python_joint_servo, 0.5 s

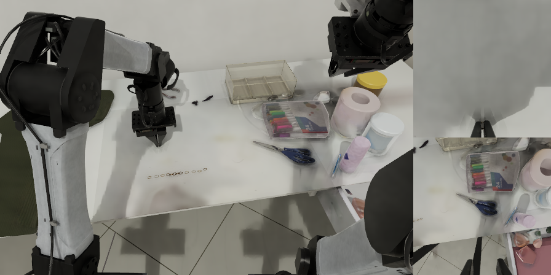R joints -12 77 97 -85 -7 -12, 273 -239 294, 43 2 -90, 2 -100 -2, 23. L joints -13 117 81 -55 0 -25, 362 113 13, -1 1 -100, 19 -98 -1, 5. Camera -130 -22 560, 68 1 -73, 1 -100 -1
right.servo_j([-0.215, 1.347, 1.687, -1.479, -0.115, -0.204])
right.gripper.move(0.023)
left.servo_j([-0.229, 2.047, 1.421, -0.959, 0.001, -0.433])
left.gripper.move(0.005)

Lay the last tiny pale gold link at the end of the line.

right.gripper.move(0.024)
left.servo_j([-0.240, 1.756, 1.204, -1.018, -0.004, 0.312])
left.gripper.move(0.002)
